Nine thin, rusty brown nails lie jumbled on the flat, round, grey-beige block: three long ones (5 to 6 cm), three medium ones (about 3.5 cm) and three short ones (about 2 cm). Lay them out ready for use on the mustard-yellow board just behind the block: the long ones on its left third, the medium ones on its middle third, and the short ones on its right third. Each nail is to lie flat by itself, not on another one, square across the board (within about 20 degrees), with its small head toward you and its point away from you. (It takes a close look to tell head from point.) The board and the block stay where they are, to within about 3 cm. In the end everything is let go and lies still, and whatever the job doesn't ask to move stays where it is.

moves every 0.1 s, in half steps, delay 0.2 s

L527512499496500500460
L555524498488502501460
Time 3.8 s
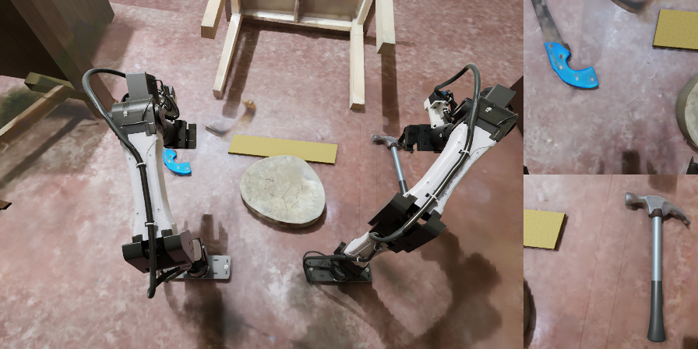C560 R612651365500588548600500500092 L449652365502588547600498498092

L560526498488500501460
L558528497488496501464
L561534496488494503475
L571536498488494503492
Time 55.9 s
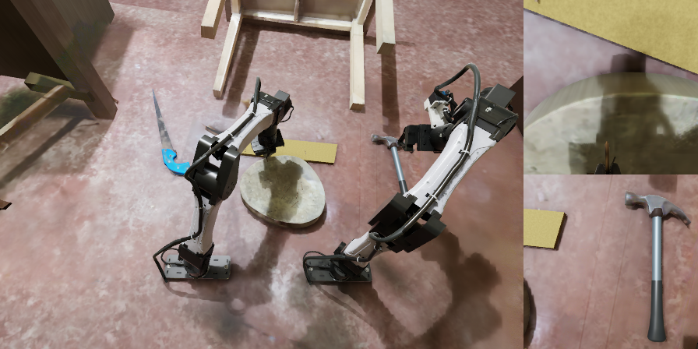C560 R612651365500588548600500500092 L510701389502600503597497523001

L476534559498522505499
L470534574498522505499
L472538553495518507499
L475554552495520507499
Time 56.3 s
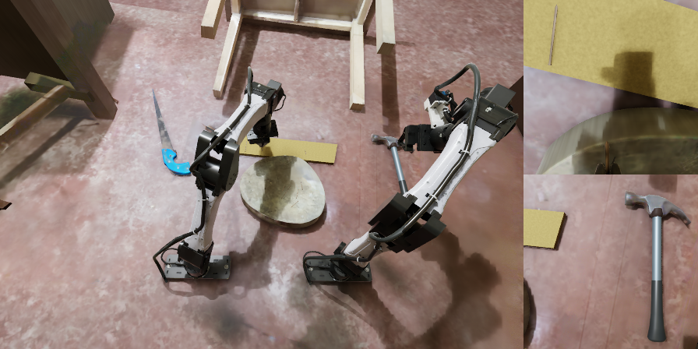C560 R612651365500588548600500500092 L506701398502600505599497515001

L479562552495522507499
L479566552493522506499
L482578536493522506499
L489580519493522506499
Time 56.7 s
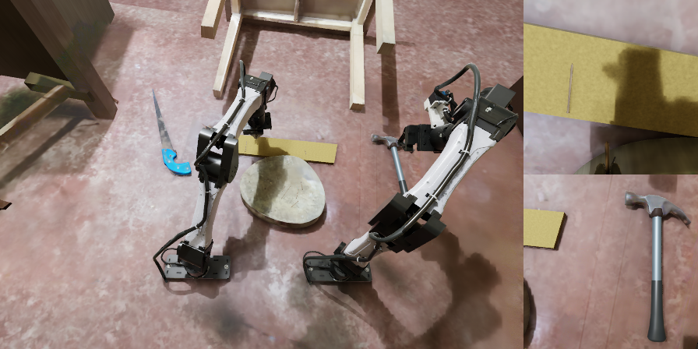C560 R612651365500588548600500500092 L502704408502600507600498507001

L497578507493520506499
L496582494489518506499
L494582489486512507499
L495576487486510507499
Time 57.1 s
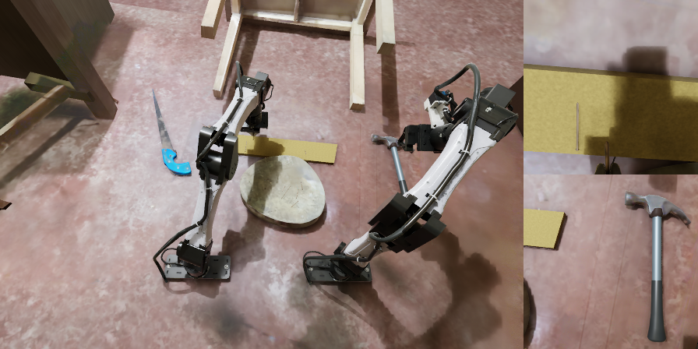C560 R612651365500588548600500500092 L501709412502600509600498496001

L494572489487506505499
L495574487487506505499
L495574487487504505499
L494574484487504505499
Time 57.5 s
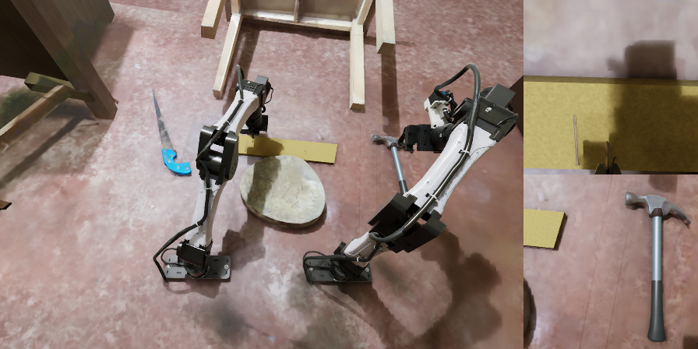C560 R612651365500588548600500500092 L501712412502600509600499493001

L496566485487504505499
L495560482487502505499
L495554487487502505499
L496554485487500505499
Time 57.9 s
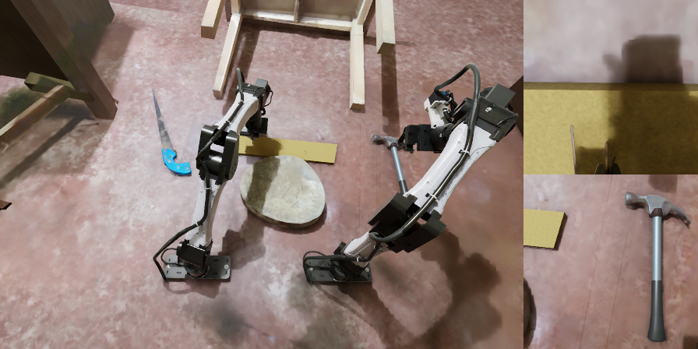C560 R612651365500588548600500500092 L501715412502600509600499491001

L495552487488500503499
L495552487488500503499
L495548487488500503499
L498534490492500503499
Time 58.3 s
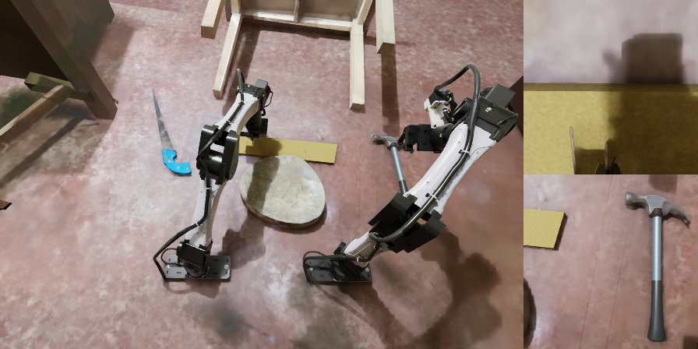C560 R612651365500588548600500500092 L500717411501600507600500491001

L500514496
hold
L502496501
hold
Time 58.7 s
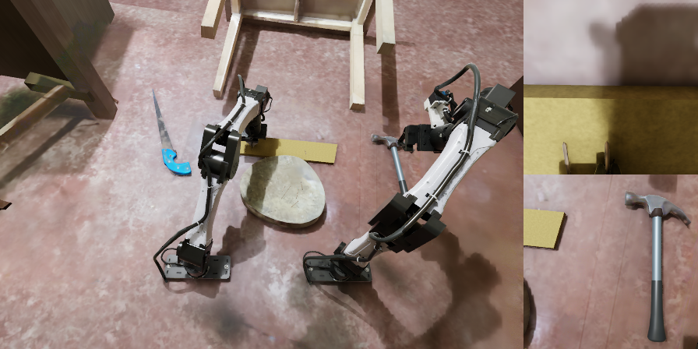C560 R612651365500588548600500500092 L500722410500600503600501491001

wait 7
R485512495497486492460 L502496501500500500516
R469522491492472483460 L502496501500500500516
R449534486488458477460 L503484503501498498512
R440534482491452472469 L504472506501496498500
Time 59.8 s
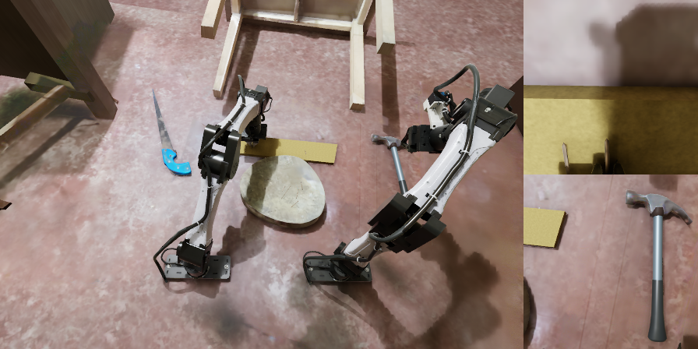C560 R610654365498589546600500503053 L500722410500600503600501491016

R437536479491450470480 L496456505503492499500
R436540476490450469495 L491446505507488499500
R442540477489452471500 L472440490507486499500
R451538478490456474500 L453424482510484498500
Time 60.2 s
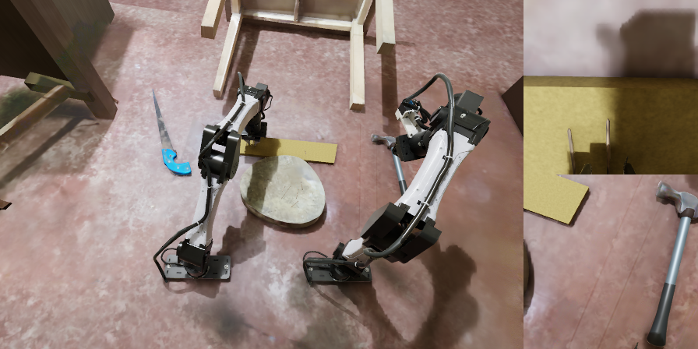C560 R598661362498591540594489532022 L499719409499600501600501493016

R464530482493464477500 L447416477512484499500
R465528485492466479500 L441416474513484499500
R463528484494466480500 L441426470511486500500
R462530483493464482500 L437434465508488501500
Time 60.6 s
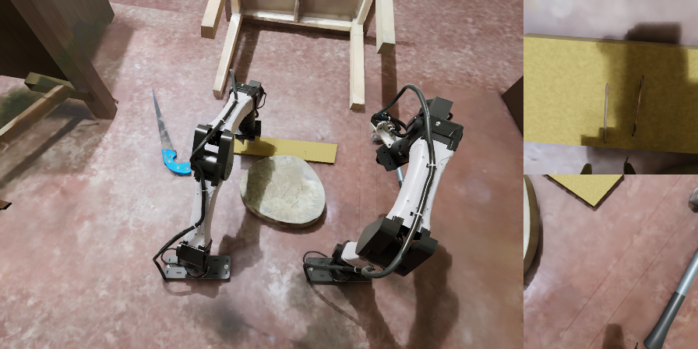C560 R591666360498593536586483548022 L492710405499600504600501499016

R462530483493464482500 L432436466510486502540
R461530485493464482500 L431434463511488500540
R461532485493464482500 L433434464511488500540
R462532483493466482500 L433436464511490500536
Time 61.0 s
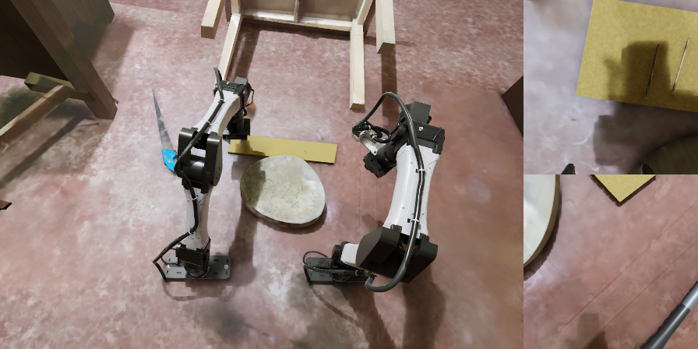C560 R584671358498595532575480564022 L482702398497600505600502506055

R463532484495466482500 L432440461510492502526
R463532484494466484500 L432444457510492502508
R463532484494464484500 L431444454510492502500
R463532486494464484500 L431444454508492501500
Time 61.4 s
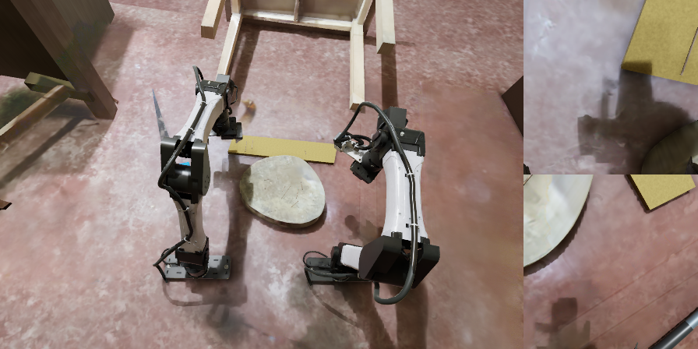C560 R575677355499596527559479578022 L470692392497599511599502513090

R463532486494464484500 L431446454507494503500
R463530486494464484500 L431450452507494503500
R465532485495466487500 L432450450505494502500
R464532486495466487500 L432450450505494502500
